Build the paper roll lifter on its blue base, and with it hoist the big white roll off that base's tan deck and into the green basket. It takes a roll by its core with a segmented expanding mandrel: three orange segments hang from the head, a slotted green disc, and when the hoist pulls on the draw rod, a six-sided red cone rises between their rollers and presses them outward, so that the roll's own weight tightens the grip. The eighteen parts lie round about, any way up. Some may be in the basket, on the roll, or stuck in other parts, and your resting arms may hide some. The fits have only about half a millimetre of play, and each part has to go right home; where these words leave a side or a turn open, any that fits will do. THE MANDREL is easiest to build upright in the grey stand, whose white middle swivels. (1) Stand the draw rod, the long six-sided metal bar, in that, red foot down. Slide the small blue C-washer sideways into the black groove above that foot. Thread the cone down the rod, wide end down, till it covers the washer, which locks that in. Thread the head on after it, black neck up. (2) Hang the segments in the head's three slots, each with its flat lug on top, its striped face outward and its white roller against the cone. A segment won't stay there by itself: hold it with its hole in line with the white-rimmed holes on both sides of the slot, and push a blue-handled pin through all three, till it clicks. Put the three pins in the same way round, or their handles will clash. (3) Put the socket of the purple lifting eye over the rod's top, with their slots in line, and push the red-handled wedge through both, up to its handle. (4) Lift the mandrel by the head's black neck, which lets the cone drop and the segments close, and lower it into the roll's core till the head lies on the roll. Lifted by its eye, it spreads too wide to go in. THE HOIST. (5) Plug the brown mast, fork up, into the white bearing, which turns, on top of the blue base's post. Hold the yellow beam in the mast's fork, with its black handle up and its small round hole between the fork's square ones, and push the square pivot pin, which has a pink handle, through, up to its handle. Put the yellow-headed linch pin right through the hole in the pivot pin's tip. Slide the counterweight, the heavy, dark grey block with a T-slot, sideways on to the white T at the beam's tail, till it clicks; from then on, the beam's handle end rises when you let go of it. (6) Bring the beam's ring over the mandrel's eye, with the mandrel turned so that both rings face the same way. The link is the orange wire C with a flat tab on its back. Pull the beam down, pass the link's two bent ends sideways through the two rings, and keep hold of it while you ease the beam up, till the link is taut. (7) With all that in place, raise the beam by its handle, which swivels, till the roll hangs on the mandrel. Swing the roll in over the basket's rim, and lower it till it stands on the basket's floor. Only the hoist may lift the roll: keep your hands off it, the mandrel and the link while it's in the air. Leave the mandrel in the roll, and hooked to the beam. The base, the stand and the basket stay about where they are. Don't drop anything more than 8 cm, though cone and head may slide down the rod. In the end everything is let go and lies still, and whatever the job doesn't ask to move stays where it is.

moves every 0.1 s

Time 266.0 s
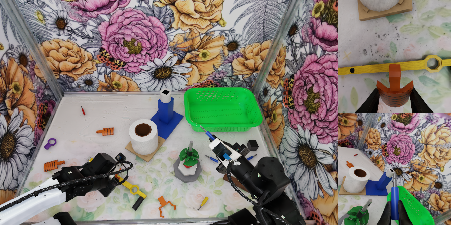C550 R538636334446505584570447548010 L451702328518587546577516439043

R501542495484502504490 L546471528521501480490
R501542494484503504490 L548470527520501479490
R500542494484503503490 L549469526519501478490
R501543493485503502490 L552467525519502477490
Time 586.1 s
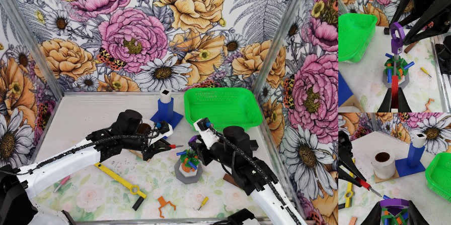C550 R527658346440546566575501567037 L506666343584551516519500402008

R501501501
hold
R501501501
hold
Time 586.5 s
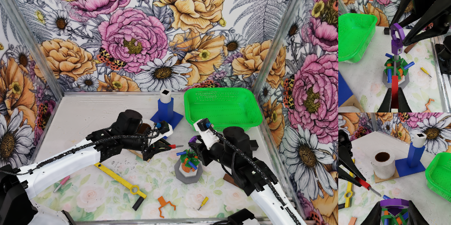C550 R527659346440545566575501567037 L506666343584551516519500402008

R500501501
R500502501
R500503500
R500503500
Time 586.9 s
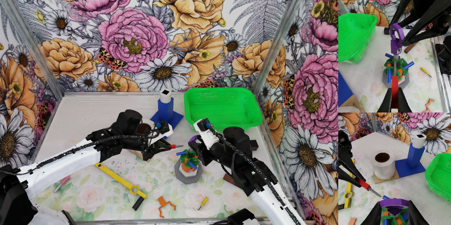C550 R527659346440544567575501567037 L506666343584551516519500402008

R500503500
R500503500
R500503501
R500503501
R500503501
R500502500
R501502500
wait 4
L499498506502496499492
L498496511503493499492
L499496509503490499492
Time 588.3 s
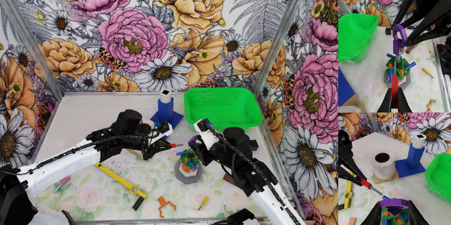C550 R527659346440544567575500567037 L506666344584551519521501402008

L500497504502489499492
L500498499501488499492
L501496496501488499492
L501495498501487498492
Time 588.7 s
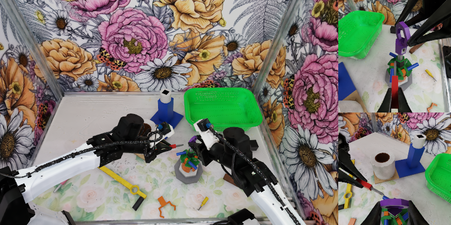C550 R527659346440544567575500567037 L507667343581552526530502405008

L501495499501487498492
L500496500501487498492
L500496500501486498492
L499495499501486498492
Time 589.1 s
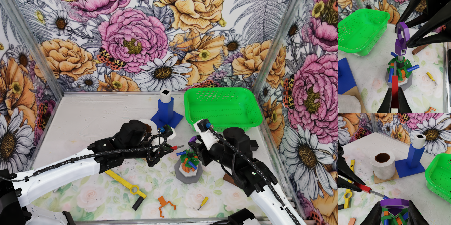C550 R527659346440544567575500567037 L508667341578553534539502408008

L499495499501486497492
L499495500501486497492
L499495500501486497492
L500494500501486497492
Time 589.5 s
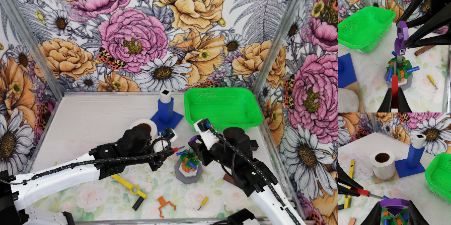C550 R527659346440544567575500567037 L509668339574553541548502412008

L499494499502486497492
L499494499502486497492
L498495500502486497492
L498494500501486497492
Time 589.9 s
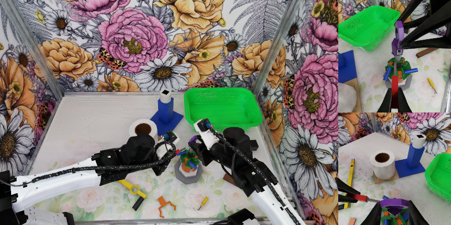C550 R527659346440544567575500567037 L510668337570553548556502417008

L497495500501486497492
L498496500501486498492
L498496500501486498492
L500496498501489498492
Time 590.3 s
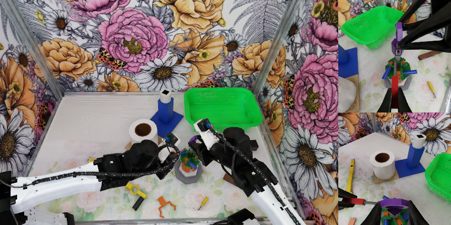C550 R527659346440544567575500567037 L511667335566552555563502422008

L502496497500492498492
L503496497500495498492
L504496497500496498492
L504497499500496498492
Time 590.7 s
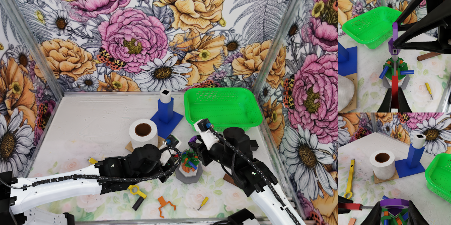C550 R527659346440544567575500567037 L512667333565551556565501424008

L503497501500497499492
L502497503500497499492
L501497504501497499492
L501497503501497499492
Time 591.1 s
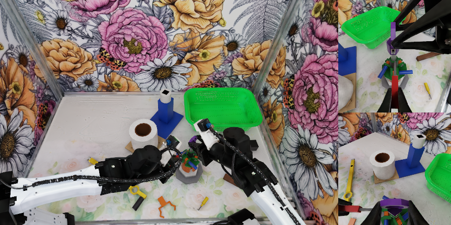C550 R527659346440544567575500567037 L512667332565551556565500424008

L502497503501497499492
L503497503
L504497504
L504497506
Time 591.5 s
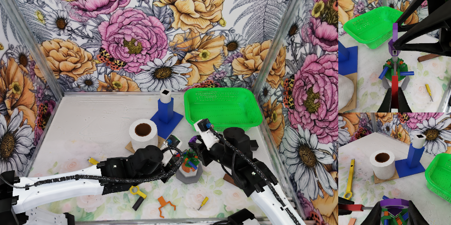C550 R527659346440544567575500567037 L513667333564551558567501425008

L504496506
L504496507
L503495505
L502496504
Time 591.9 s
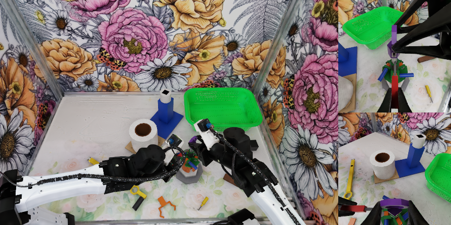C550 R527659346440544567575501567037 L514667333564551558567501425008

L501496504
L501496503
L501496504
L501496503
L500497503
L500498502
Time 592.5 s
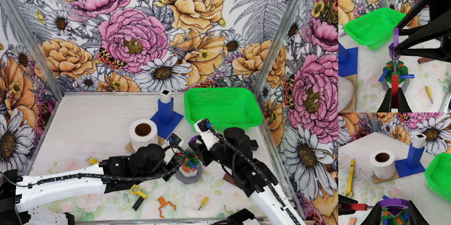C550 R527659346440544567575501567037 L514666334564551558567501426008

hold
hold
hold
hold
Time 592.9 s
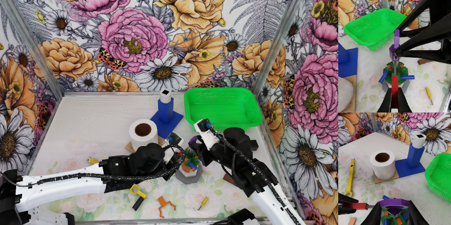C550 R527659346440544567575501567037 L514666334564550558567500426008

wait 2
L501501500
L502501501500499500492
L503501501
L503501502
L503500502
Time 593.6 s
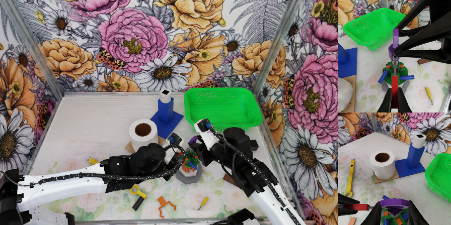C550 R527659346440544567575501567037 L515667335564550558567500426008

L502499501
L501498501
hold
hold
hold
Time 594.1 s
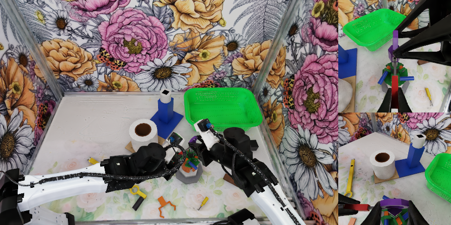C550 R527659346440544567575501567037 L515666335564550558567500426008

hold
hold
hold
hold
hold
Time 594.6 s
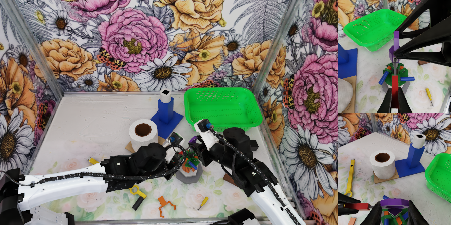C550 R527659346440544567575501567037 L515666335564550558567500426008

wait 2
L499500499
L499500497
L497500496
L494501495
L493501493
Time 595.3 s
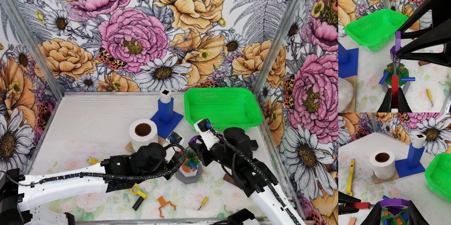C550 R527659346440544567575501567037 L515666335564550559568500427008

L492501491
L492501491
L492502492
L492504493
